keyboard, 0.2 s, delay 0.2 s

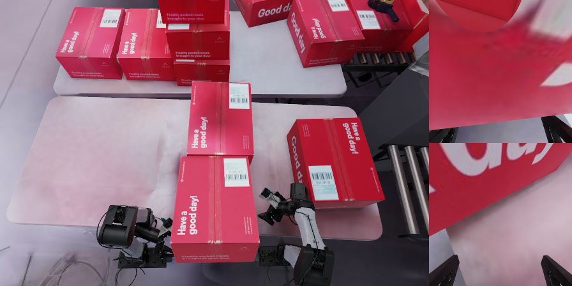R 237 1171 220, -59 79 16, 53 23 81, 94. L -144 1165 62, 93 19 -32, -15 -59 -79, 94. Camera 1248, 1 91 42, 100 -1 0

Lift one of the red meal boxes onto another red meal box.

R> a9 f9 s12 q3 j4
